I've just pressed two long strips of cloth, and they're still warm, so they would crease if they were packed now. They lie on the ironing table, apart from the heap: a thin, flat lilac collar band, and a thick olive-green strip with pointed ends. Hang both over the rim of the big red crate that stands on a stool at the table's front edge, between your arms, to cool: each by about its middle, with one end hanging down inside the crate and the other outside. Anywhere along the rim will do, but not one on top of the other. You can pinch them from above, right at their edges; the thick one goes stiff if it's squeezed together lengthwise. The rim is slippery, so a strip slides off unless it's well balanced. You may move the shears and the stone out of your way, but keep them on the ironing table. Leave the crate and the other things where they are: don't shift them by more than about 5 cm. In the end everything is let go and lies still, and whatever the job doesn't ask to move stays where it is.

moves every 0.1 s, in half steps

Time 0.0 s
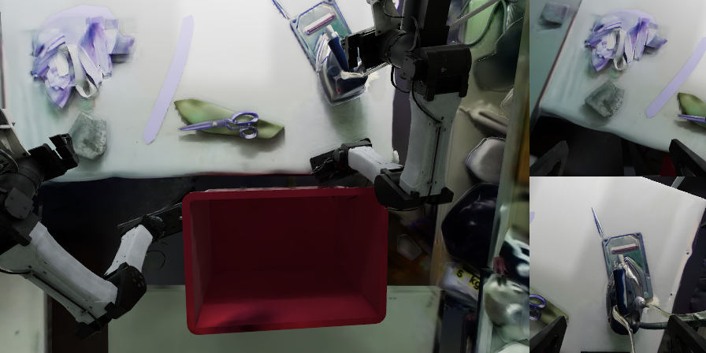C598 R570676309483587547594499535095 L403675249482587547594501534095

L516512517493506502500
L533526535487512502500
L547538552482518503500
L547544557480516504500
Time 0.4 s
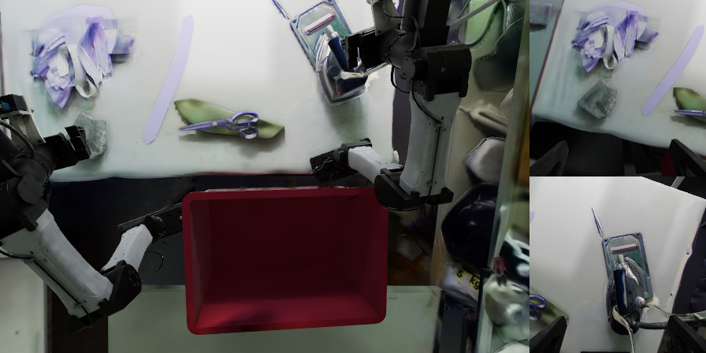C598 R570676309483587547594499535095 L409679255486589543597504524095

L542544553480514504500
L542542553480514504500
L542542553482514505500
L544538554482514505500
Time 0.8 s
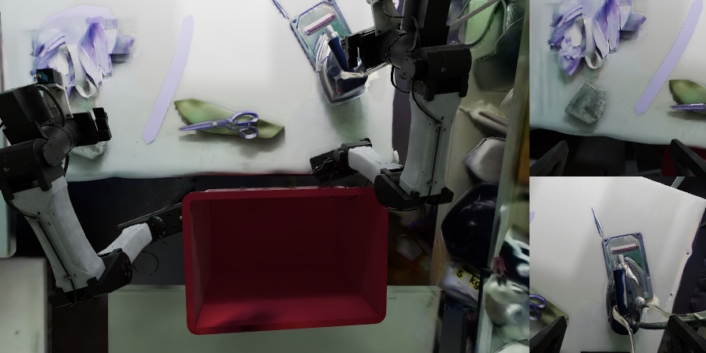C598 R570676309483587547594499535095 L417687264489594533599507512095

L544538554484516505500
L542540553484516503500
L543544551482516503500
L543546549482516503500
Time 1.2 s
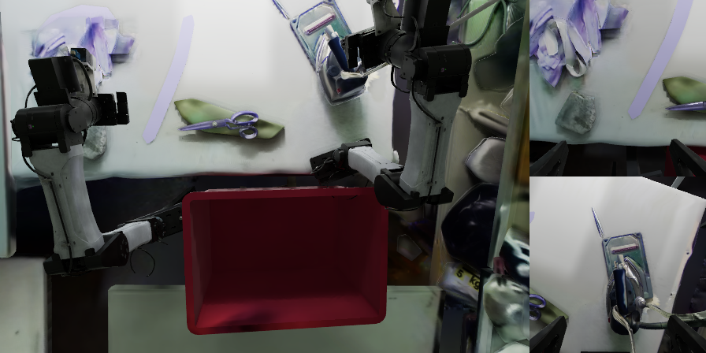C598 R570676309483587547594499535095 L425695274491597525600509501095

L545548550483518501500
L544548547483518501500
L542550547483518501500
L545554545484520499500
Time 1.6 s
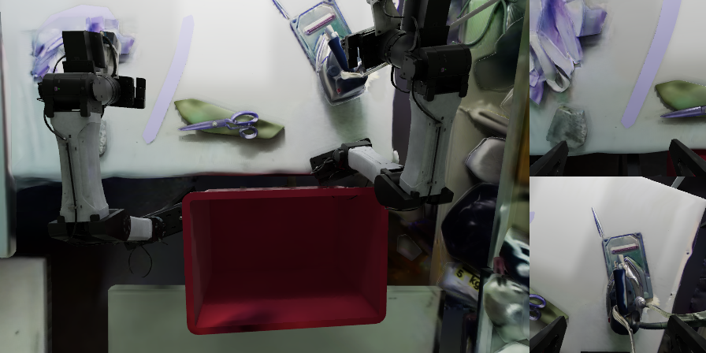C598 R570676309483587547594499535095 L432704282493598517599508491095

L546558542484520499500
L544560539482520498500
L544560539482522497500
L543558537484520497500
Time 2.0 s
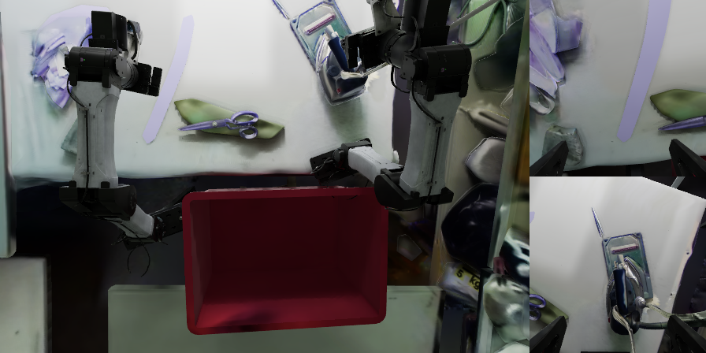C598 R570676309483587547594499535095 L438714291494599511598508481095

L533544521487516496500
L529536513489514496500
L526528512489512495500
L526528512489512495500
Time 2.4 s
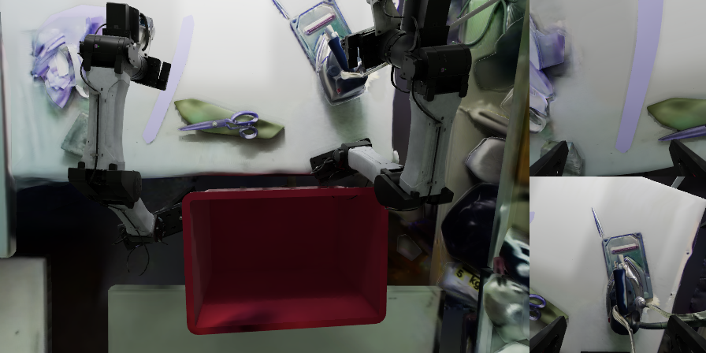C598 R570676309483587547594499535095 L442719295496600508597506475095

L525530508489510496500
L521530498487510496500
L520524496487508496500
L518520495489508496500
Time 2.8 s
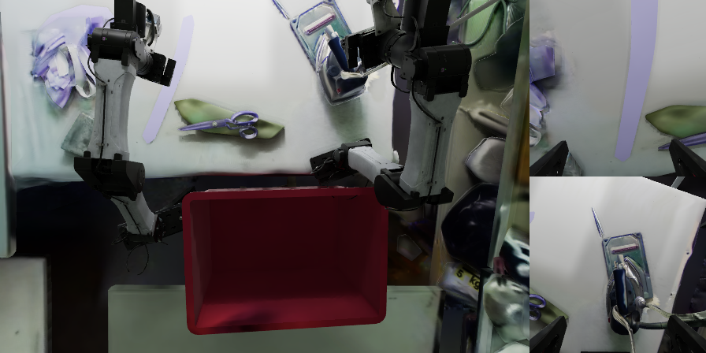C598 R570676309483587547594499535095 L444723298497600507596505472095

L517518493489508496500
L518520491486508498500
L517520493487506496500
L514516490489506496500
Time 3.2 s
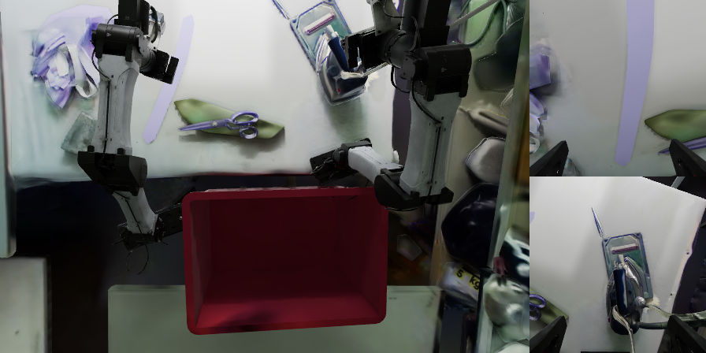C598 R570676309483587547594499535095 L445725300497600506595504470095

L512512483489504496500
L510508482488504498500
L510508482490504499500
L510508482490504499500
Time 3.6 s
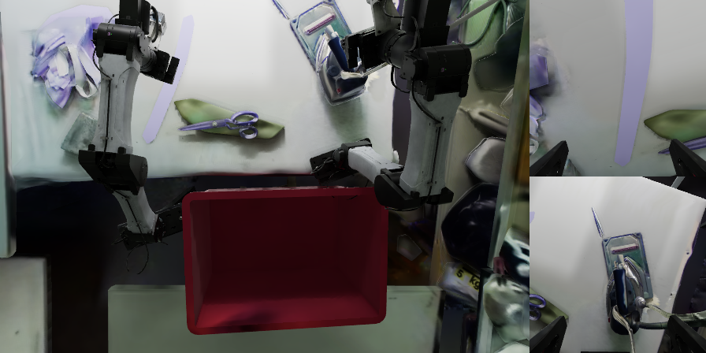C598 R570676309483587547594499535095 L446725300497600505595504469095

L507508483490504499500
L505508485490502497500
L504506489492502498500
L502502494
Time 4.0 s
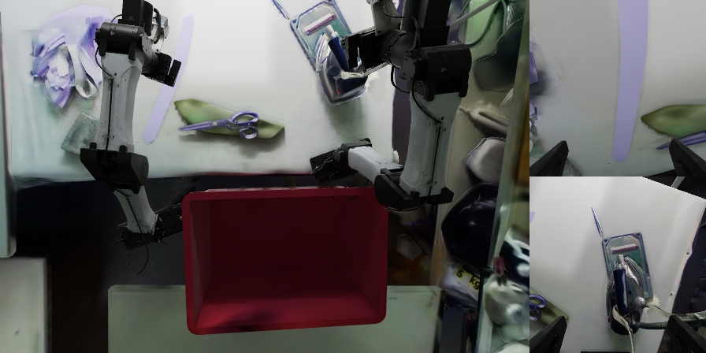C598 R570676309483587547594499535095 L447727298498600501595502467095

hold
hold
hold
hold
hold
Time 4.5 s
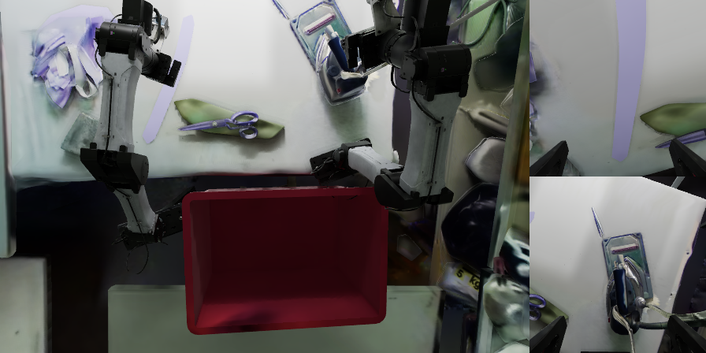C598 R570676309483587547594499535095 L447726298499600500594502467095

L501526503500500500460
L503554505500500500460
L505582506500500500460
L506590508502502501475
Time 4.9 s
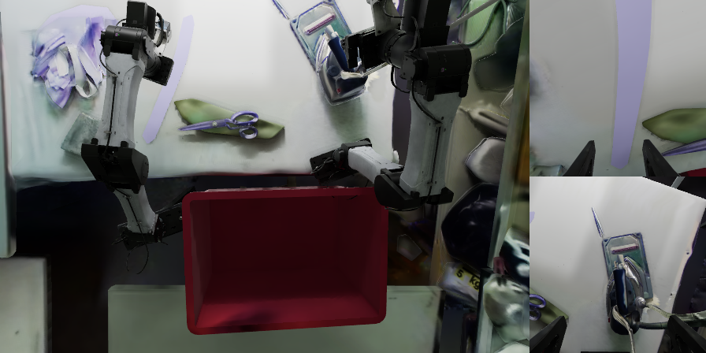C598 R570676309483587547594499535095 L447734297498600498594501467040

L506574514506502500485
L507562517508502500500
L507554517506502500500
L507550513
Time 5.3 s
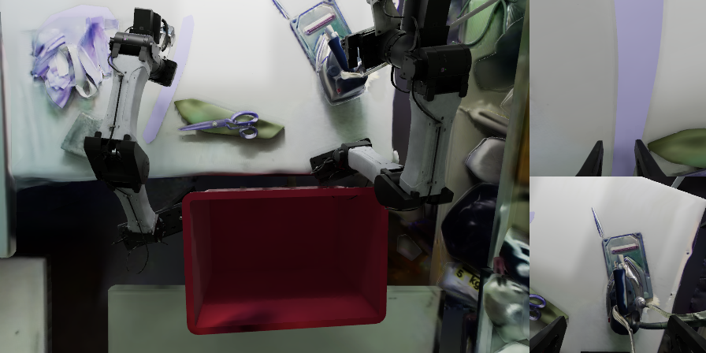C598 R570676309483587547594499535095 L447742298498600500594501466031

L506546508
L504536501
L504530501
L502528501
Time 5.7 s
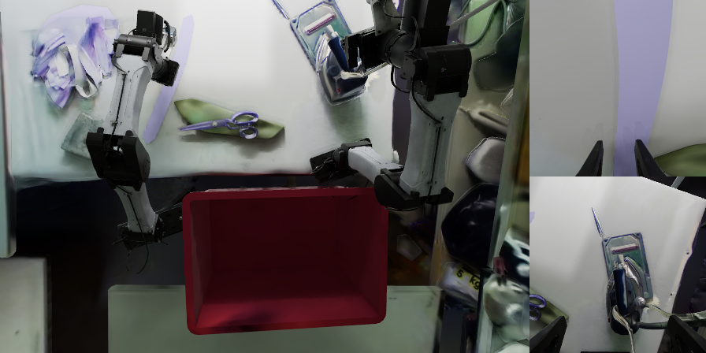C598 R570676309483587547594499535095 L448746299499600501594502466031

L503532499
L503534497
L504534495
L503528497
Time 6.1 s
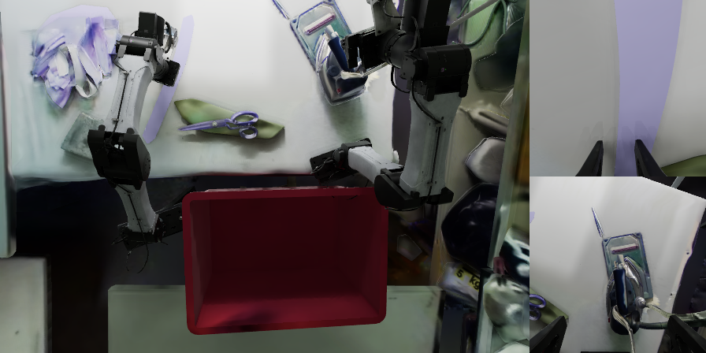C598 R570676309483587547594499535095 L448749299499600501594502466031

L502522494
L501516496
L502514494
L502514494
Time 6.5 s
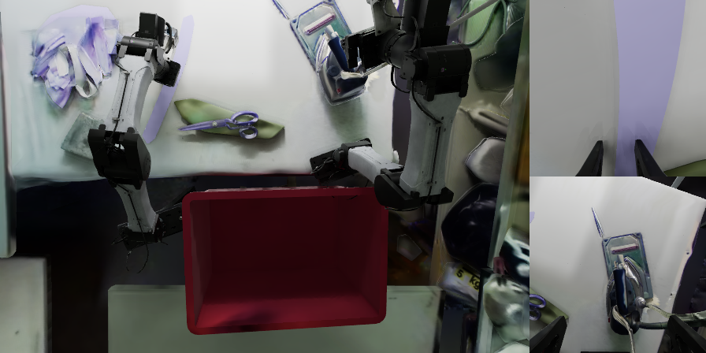C598 R570676309483587547594499535095 L448750299499600501594502466031

L502514494
L502512494
L501508496
L501506496
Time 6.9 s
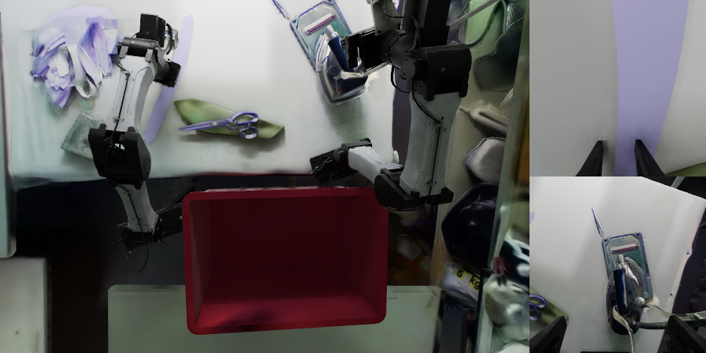C598 R570676309483587547594499535095 L448751299499600501594502466031

L501506496
L501506496
L501506496
L501504496
L501506496
L501506496
L501506496
L501504496
L501506496
L501506496500502500470
L501506496500502500470
L492504498499500504489
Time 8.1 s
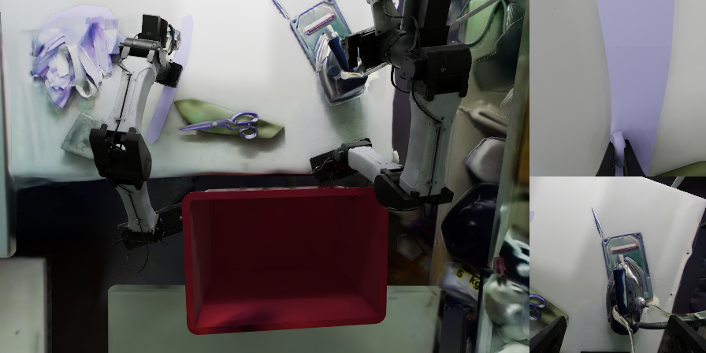C598 R570676309483587547594499535095 L449751299500600501594500465009

L490506499499498504492
L490504497499498504492
L492506500499498502492
L492506500
L492506500
L492506500
L492506500
L492506500
L492506500
L492506500
L492506500
L492506500
L492506500
L492506500
L492506500
L492506500
L492506500
L492506500
L493480496
L494456492499496502492
L498412485499494502492
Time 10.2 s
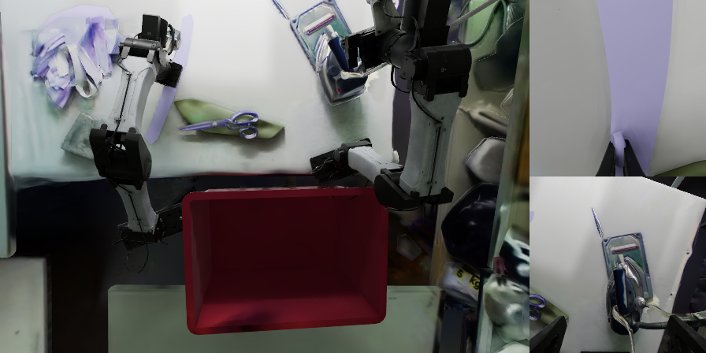C598 R570676309483587547594499535095 L449751298500600500594500465009

L501370477499492502492
L506332473505490497492
L505350483509492497492
L506340475513490493492
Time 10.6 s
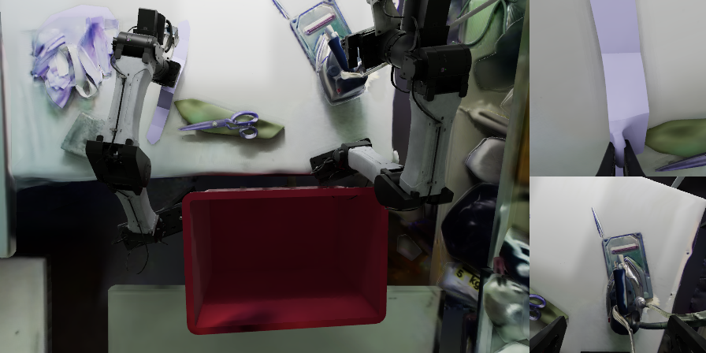C598 R570676309483587547594499535095 L450736296500600499594500467009

L512342462513488485492
L519334447513486477492
L516362457512488481492
L522358450515488473492
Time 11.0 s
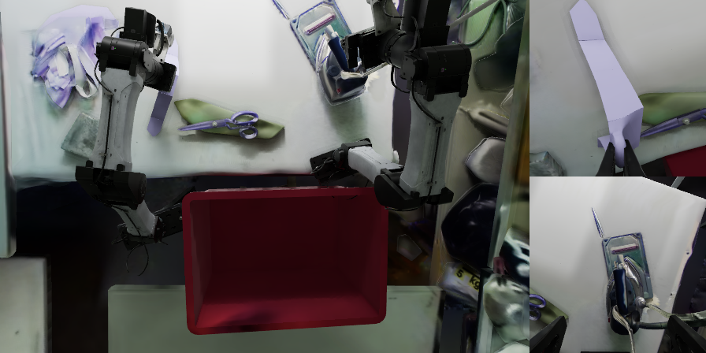C598 R570676309483587547594499535095 L453719290507600504595494470009

L524362443515486465492
L530348430518484455492
L533336420521482452492
L523372440518486464492
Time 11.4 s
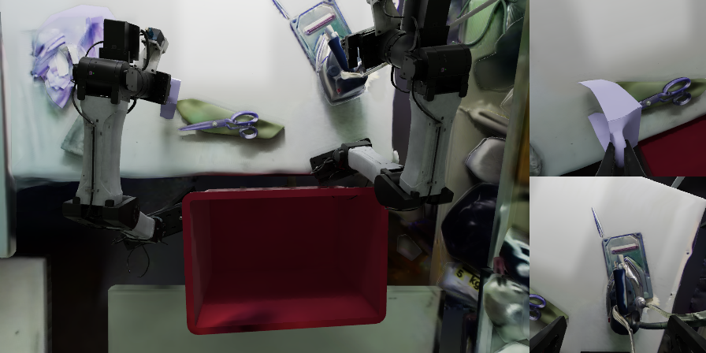C598 R570676309483587547594499535095 L457701282524596512594479475009

L527380441514486461492
L532384439511486457492
L533368427511486451492
L536346417517484447492
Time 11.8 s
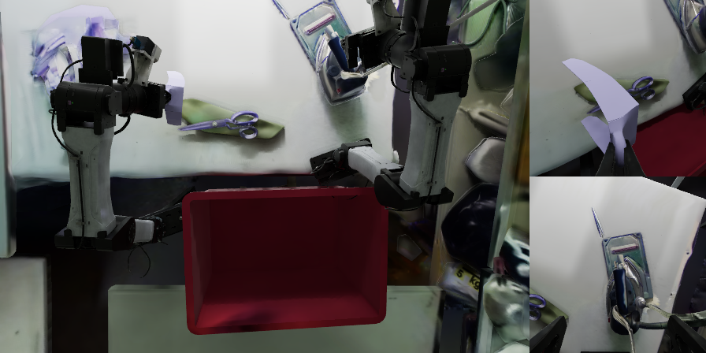C598 R570676309483587547594499535095 L462687274541590518590463479009

L527376433515488459492
L529376434516490457492
L533374435514490454492
L537364421512488447492
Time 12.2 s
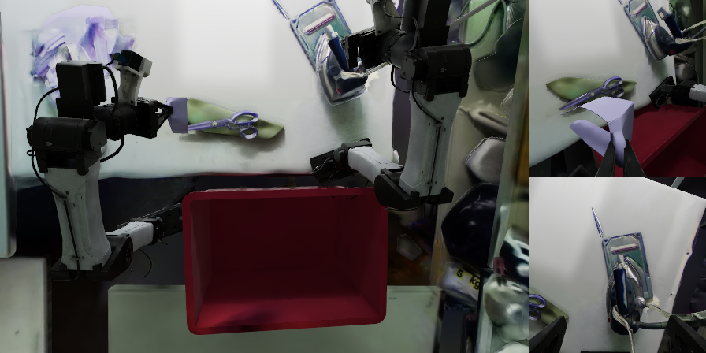C598 R570676309483587547594499535095 L466673266556579524583447482009

L542350406515490444492
L532378424514492456492
L533400422506496460492
L534424425497500463492
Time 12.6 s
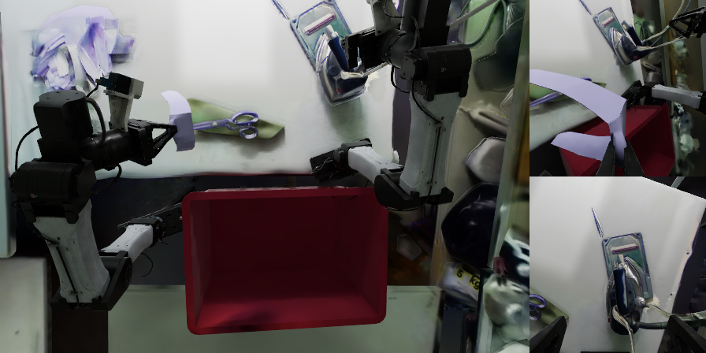C598 R570676309483587547594499535095 L471658256569566529572432483009

L536430419493502462492
L538440405486504464492
L544448392481508467492
L540456399482508471492
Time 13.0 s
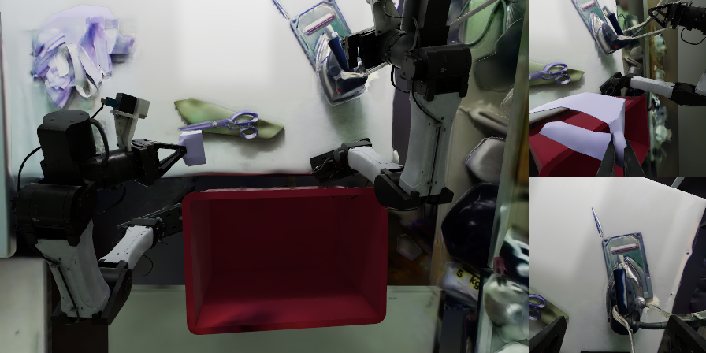C598 R570676309483587547594499535095 L477653245578558522561422489009

L537466403479510473492
L532470411479508474492
L530472417481508475492
L523470432486506479492
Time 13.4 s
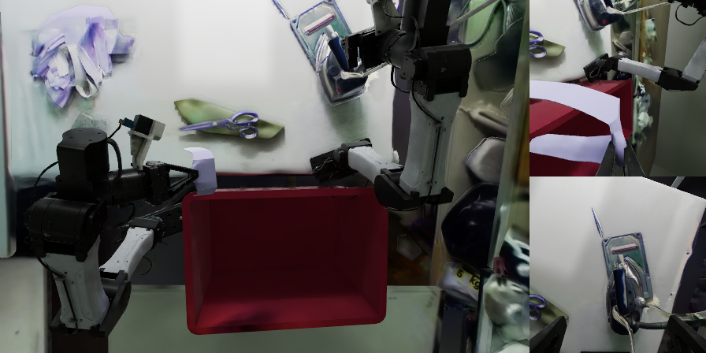C598 R570676309483587547594499535095 L482653234584553511554416498009

L518470441491506482492
L516470448492506485492
L515472452493506487492
L512472455495504488492
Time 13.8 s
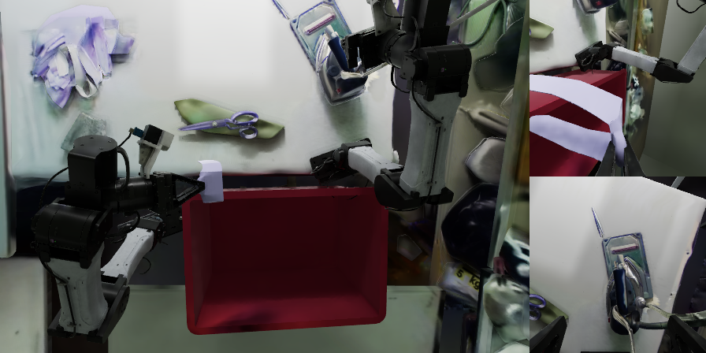C598 R570676309483587547594499535095 L484652229586551504551414503009

L507474458497504489492
L506474460499504489492
L506474460499504489492
L506474460497504489492
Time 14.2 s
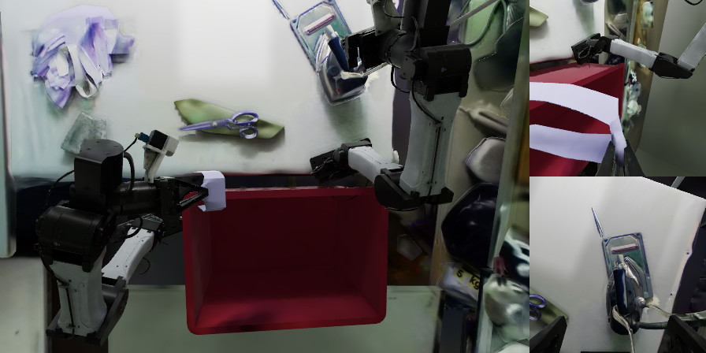C598 R570676309483587547594499535095 L486652226587550501550413506009

L505474464499502489492
L501474471503502490492
L500474475505502491492
L498474479507500492492
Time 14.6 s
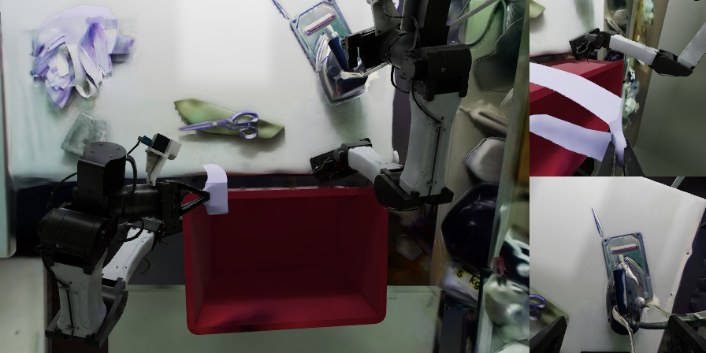C598 R570676309483587547594499535095 L486652224587549499549413508009

L498474479507500492492
L498474480507500492492
L499476483509502492492
L499482489506502495492
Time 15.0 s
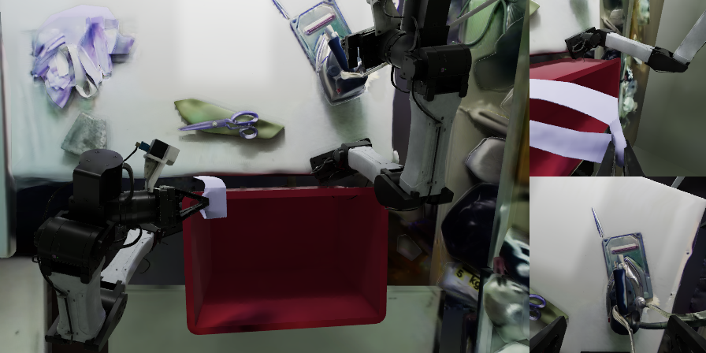C598 R570676309483587547594499535095 L486650222588547500547412506009

L501490498
L499494502
hold
hold
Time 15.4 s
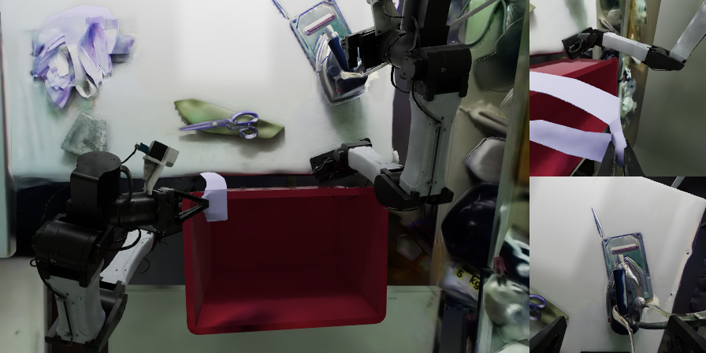C598 R570676309483587547594499535095 L486649221589546500546411505009

hold
hold
hold
hold
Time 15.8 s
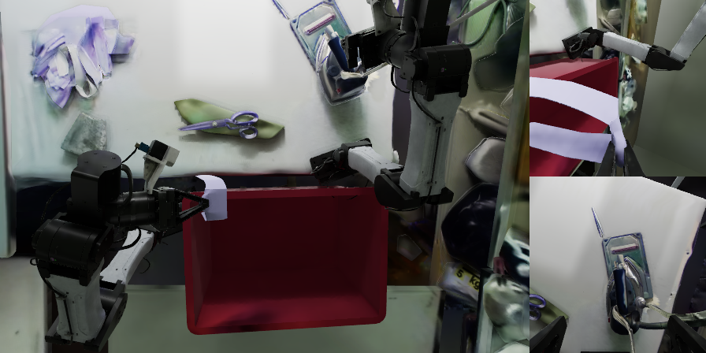C598 R570676309483587547594499535095 L486649221589546500546411505009

hold
hold
hold
hold
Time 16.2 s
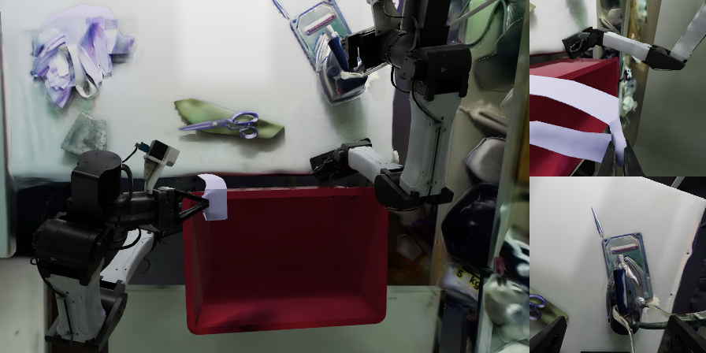C598 R570676309483587547594499535095 L486649221589546499546411505009

hold
hold
hold
hold
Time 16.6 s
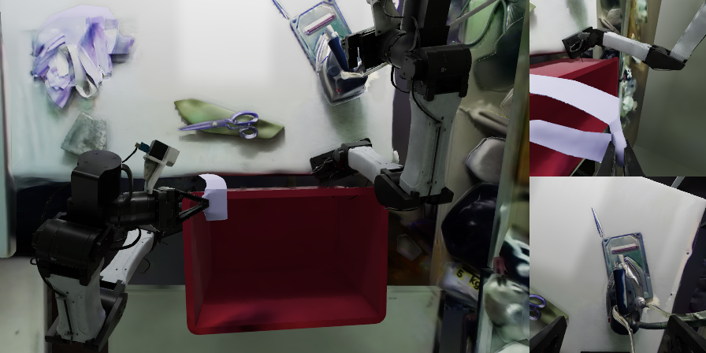C598 R570676309483587547594499535095 L486649221589546499546411505009

hold
hold
hold
hold
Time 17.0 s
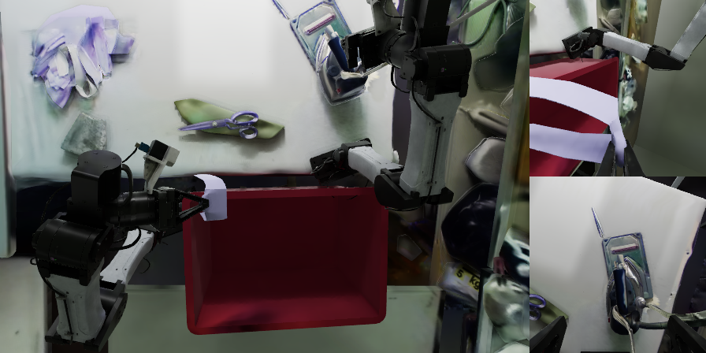C598 R570676309483587547594499535095 L486649221589546499546411505009

hold
hold
hold
hold
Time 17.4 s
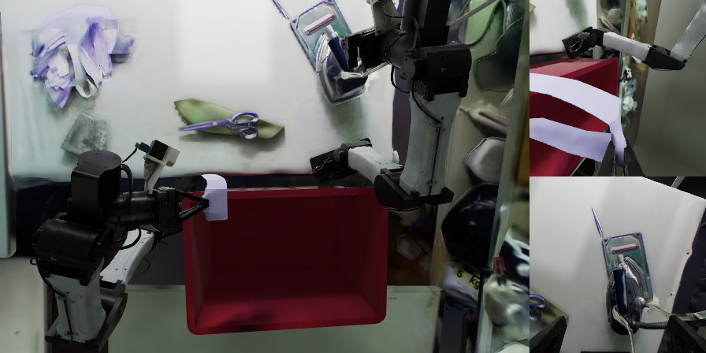C598 R570676309483587547594499535095 L486649221589546499546411505009

hold
hold
hold
hold
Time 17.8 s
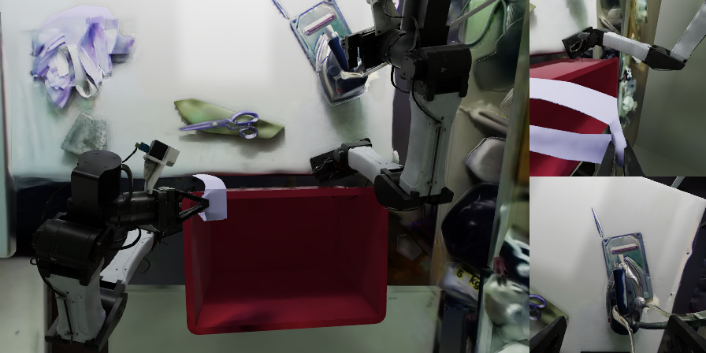C598 R570676309483587547594499535095 L486649221589546499546411505009

hold
hold
hold
hold
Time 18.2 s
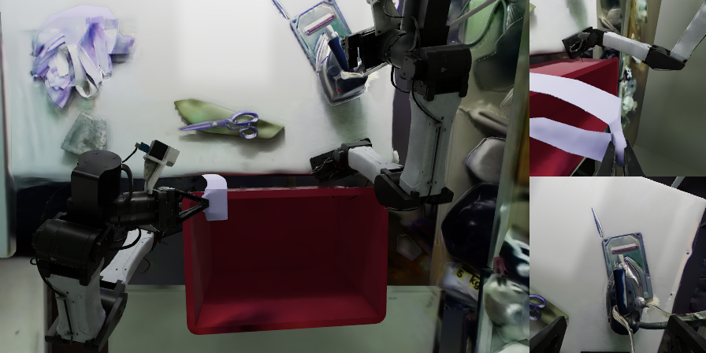C598 R570676309483587547594499535095 L486649221589546499546411505009

hold
hold
hold
hold
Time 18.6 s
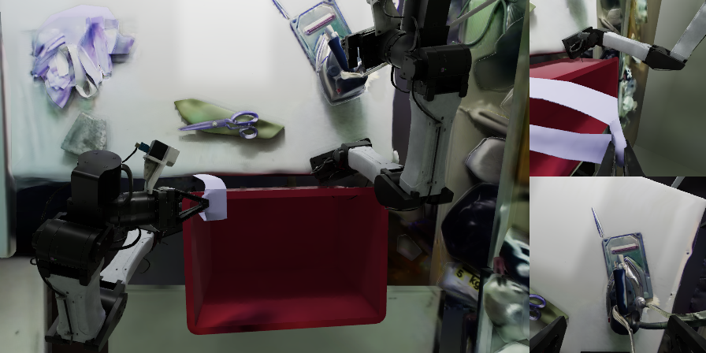C598 R570676309483587547594499535095 L486649221589546499546411505009

hold
hold
hold
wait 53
L501516498503498511492
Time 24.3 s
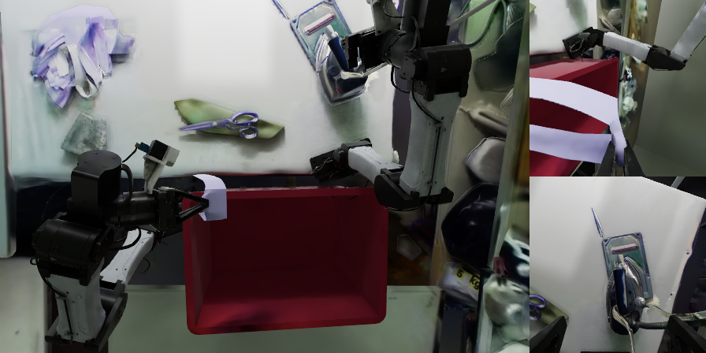C598 R570676309483587547594499535095 L486649221588547500547412505009

L499532496505498523492
L497550495508496536492
L495564494509492545492
L492574498510490549492
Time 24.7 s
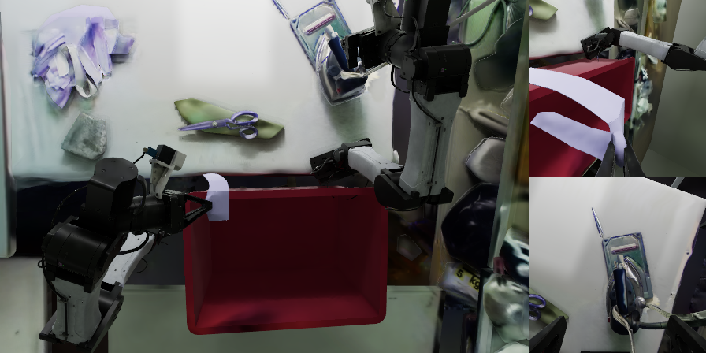C598 R570676309483587547594499535095 L487655219580560500560420501009

L489582503511488554492
L486582510512484554492
L485582514514484555492
L483580516516482555492
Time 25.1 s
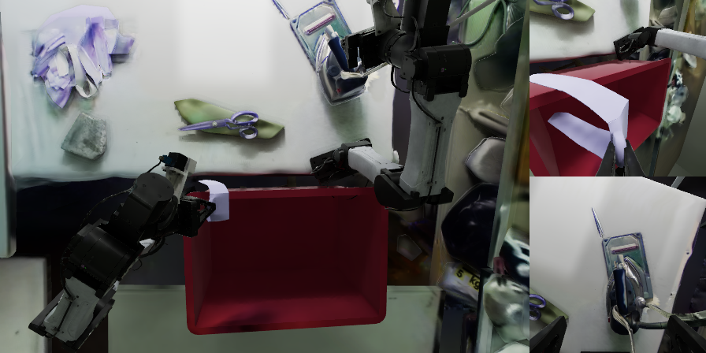C598 R570676309483587547594499535095 L487667216562579504579438498009

L481578515516482555492
L481576515516482555492
L480578517516480555492
L481580519518480558492
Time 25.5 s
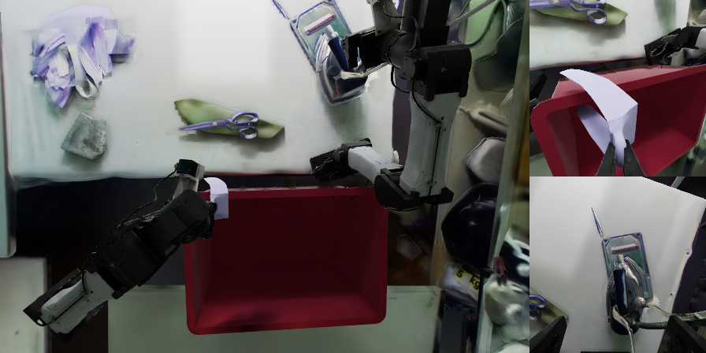C598 R570676309483587547594499535095 L487677215540591511591460496009

L481582519517480560492
L479584514520480557492
L476582509520482550492
L472570508520484542492
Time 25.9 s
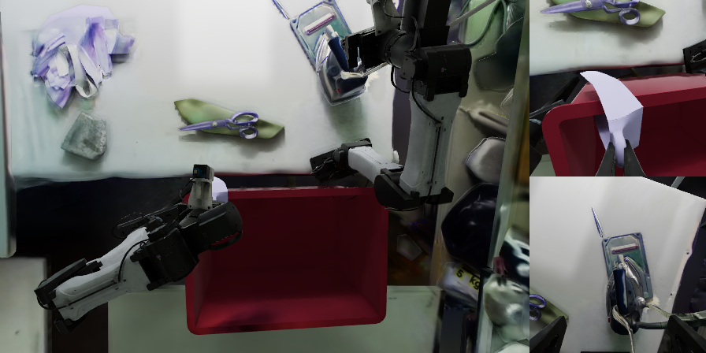C598 R570676309483587547594499535095 L487689214516597518599484498009

L479554512520486531492
L484544512518486522492
L485540508517490520492
L486536506516492517492
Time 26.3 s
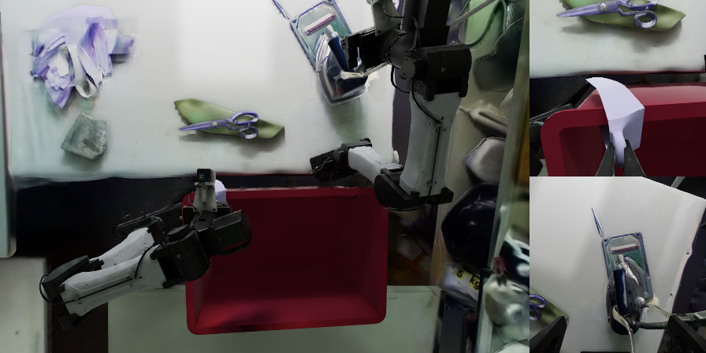C598 R570676309483587547594499535095 L486696213507597524600493500009

L485530508514492515492
L485528508512494514492
L485526508510494514492
L484526505510496514492
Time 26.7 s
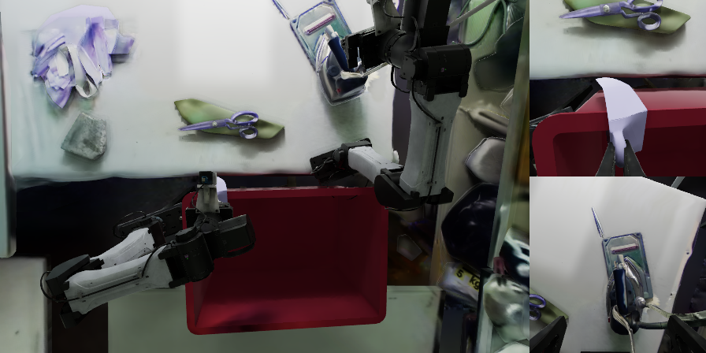C598 R570676309483587547594499535095 L487699213504596527600495502009

L484526503510496514492
L484520505508496513492
L485514508509496511492
L485510508507498511492
